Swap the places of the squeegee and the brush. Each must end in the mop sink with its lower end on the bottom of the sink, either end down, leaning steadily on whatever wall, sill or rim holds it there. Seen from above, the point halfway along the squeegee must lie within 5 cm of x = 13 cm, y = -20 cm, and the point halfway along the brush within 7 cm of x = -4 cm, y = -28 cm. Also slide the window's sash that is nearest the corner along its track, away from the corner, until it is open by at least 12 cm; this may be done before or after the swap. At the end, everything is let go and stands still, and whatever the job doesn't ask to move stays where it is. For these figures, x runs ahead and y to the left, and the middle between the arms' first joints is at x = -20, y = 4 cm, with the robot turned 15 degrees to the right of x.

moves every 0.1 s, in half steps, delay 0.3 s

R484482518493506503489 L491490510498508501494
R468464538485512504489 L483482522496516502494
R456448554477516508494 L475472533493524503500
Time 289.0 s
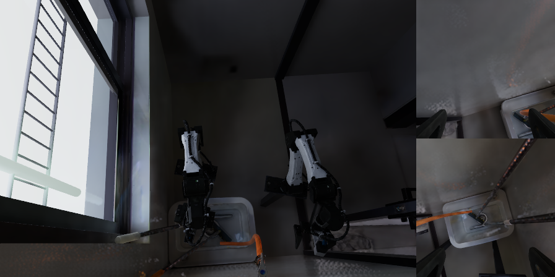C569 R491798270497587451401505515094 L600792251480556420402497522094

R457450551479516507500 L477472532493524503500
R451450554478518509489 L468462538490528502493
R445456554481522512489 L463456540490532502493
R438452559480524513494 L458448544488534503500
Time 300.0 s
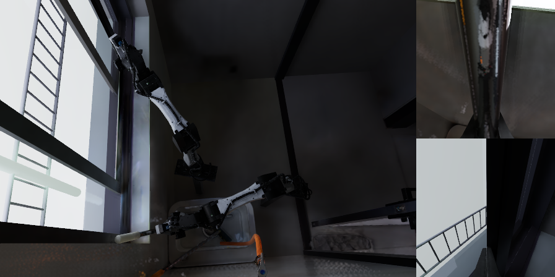C569 R403749447427504568568500573000 L455813268410540482478493597016

R484484520508500508500 L501508502
R484484520507500506500 L501508502
R484484520507500506500 L503508501
R483484520507500506500 L503508501
R484482520508500508500 L503508501
R484484520507500506500 L503508501
R483484520507500506500 L503508501
R484484520507500506500 L503508501
R484484520508502508500 L503508501
R484484520507502506500 L503508501
R484484520507502506500 L503508501
R484484520507502506500 L503506501
R484484520507502506500 L503506501
R484484520507502506500 L501504502
R484484520508502508500 L500504500
R484484520507502506500 L502504499
R484484520507502506500 L502504499
R484484520508502508500 L500504500
R484484520507502506500 L501504502
R483484520507502506500 L501504502
R500480496508496508500 L506492504498500501490
R518476471508492508500 L511480506499500503490
R534474448507486506500 L517470508498500505490
R536470446507488506500 L517468508
R538452425508486508500 L524458511499500507490
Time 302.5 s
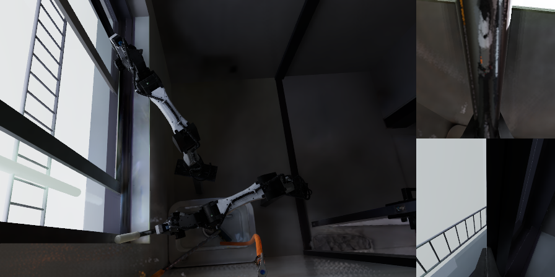C569 R403749447426504568568500574000 L454813268410540482478493597016

R532456412507484506500 L532450513498498510490
R531470404503482503500 L539440514497498512490
R523482427501486502500 L533438512497498512490
R516494426497486499500 L535430511497498514490
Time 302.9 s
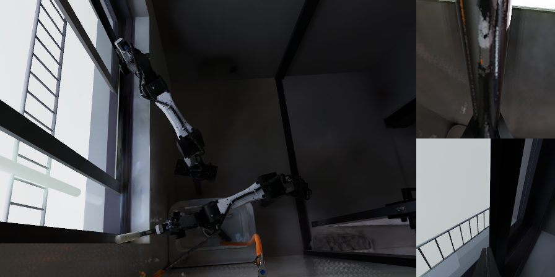C569 R408747440423501564564500577000 L455813268410540482478493597016

R512504421494484496500 L538424512496498515490
R510512411491482495500 L545414513496498517490
R507508425491486495500 L538414512497498519490
R506502417494484496500 L538408512496498521490
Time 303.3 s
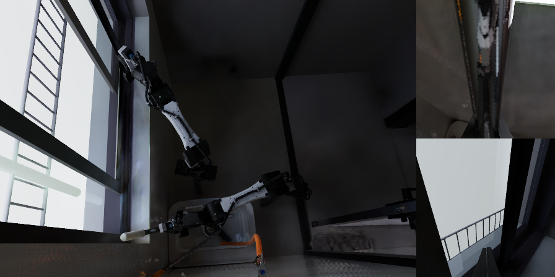C569 R413741428419496558558498581000 L458812269410541482477493597016

R502506414493482494500 L540404513497498523490
R502514403491480493500 L546400515495498524490
R502514423491484495500 L538402512495498524490
R504514422493486494500 L536402508496498526490
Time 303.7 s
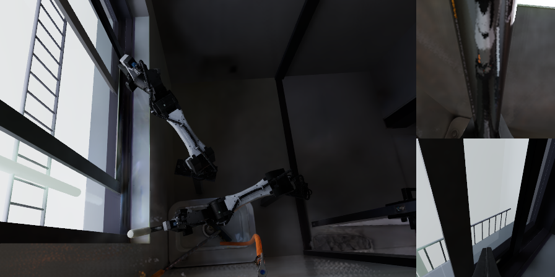C569 R415740417415496553553498585000 L463811271411541482478494597016

R503516420492484492500 L538400508497498528490
R500518409490482491500 L547396508497498528490
R505516430492488492500 L539398505497498528490
R507514430492488492500 L540398502496496530490
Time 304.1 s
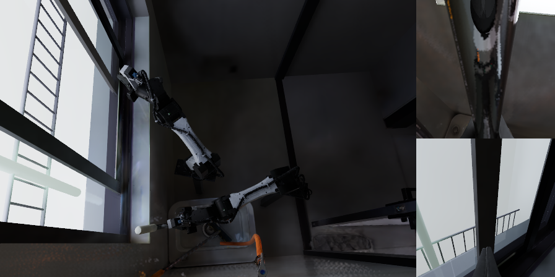C569 R415739403411496545545498589000 L467809273411541482478494597016

R506518428492488491500 L541396504496498530490
R503520416491486489500 L549392507496498532490
R508518438492492491500 L541394504496498532490
R513514440494494492500 L539388505495498535490
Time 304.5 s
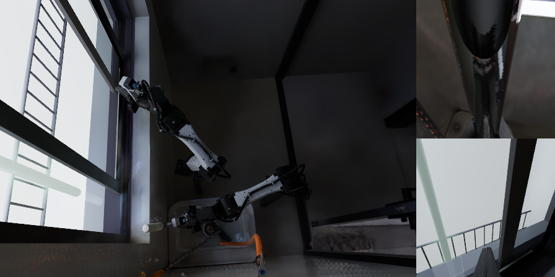C569 R415738390406496535535498594000 L471807274411541481477494597016

R516512436494492492500 L538380508496498536490
R514510420496488491500 L543380510497500538490
R516508441497494493500 L538382508496500536490
R519506444497494493500 L538386508497500538490
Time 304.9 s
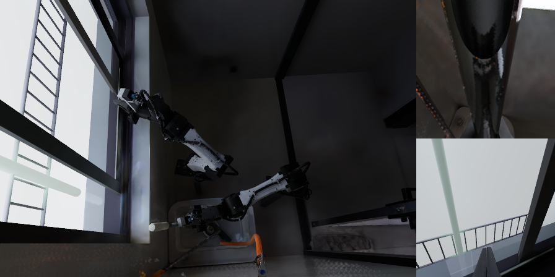C569 R414739376403499525525499597000 L476807274411541480476495597016

R521502441497492493500 L537388510497502538490
R521502426497488493500 L542388512497502538490
R523496447498494494500 L535392511496502536490
R527496451499494494514 L535396511496502536490
